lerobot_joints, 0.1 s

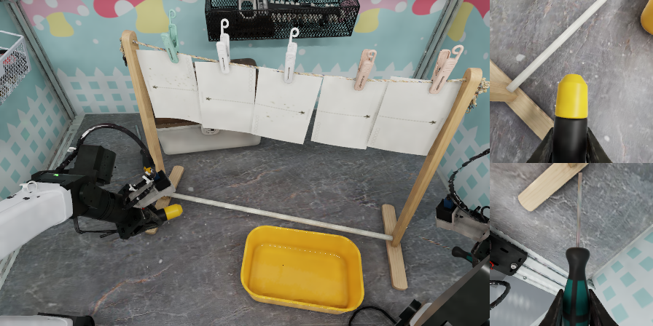R joints -52 62 57 -78 -1 -95, 112 -443 147, 9 -9 -99, 67 -73 13, 24. L joints -7 74 42 -35 28 49, 264 194 83, 28 -51 -81, -88 -47 -1, 30. Camera -124 2 698, 67 -2 -75, -3 -100 0
{"right_j1.pos": -52.0, "right_j2.pos": 61.8, "right_j3.pos": 57.0, "right_j4.pos": -77.7, "right_j5.pos": -1.1, "right_j6.pos": -94.9, "right_grip.pos": 26, "left_j1.pos": -6.8, "left_j2.pos": 74.1, "left_j3.pos": 42.4, "left_j4.pos": -35.2, "left_j5.pos": 28.1, "left_j6.pos": 49.4, "left_grip.pos": 33}

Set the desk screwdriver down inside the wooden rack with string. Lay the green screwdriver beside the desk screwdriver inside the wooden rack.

{"right_j1.pos": -37.4, "right_j2.pos": 53.7, "right_j3.pos": 53.7, "right_j4.pos": -87.2, "right_j5.pos": -1.4, "right_j6.pos": -89.8, "right_grip.pos": 0, "left_j1.pos": -17.8, "left_j2.pos": 74.2, "left_j3.pos": 38.8, "left_j4.pos": -29.6, "left_j5.pos": 30.8, "left_j6.pos": 47.1, "left_grip.pos": 0}
